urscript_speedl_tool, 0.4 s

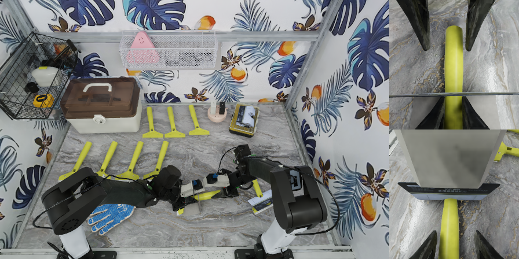R 73 839 364, -72 68 -9, -18 -6 98, 50. L -1 865 345, 72 69 13, 18 0 -98, 23. Camera 883, 0 78 63, 100 0 0

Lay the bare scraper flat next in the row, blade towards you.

speedl(in_tool([0.021, -0.003, -0.093, -0.09, 0.02, 0.02]), a=5) # right
rq_move(117) # right
speedl(in_tool([0.031, -0.001, -0.028, 0.01, 0.02, 0.00]), a=5) # left
rq_move(255) # left
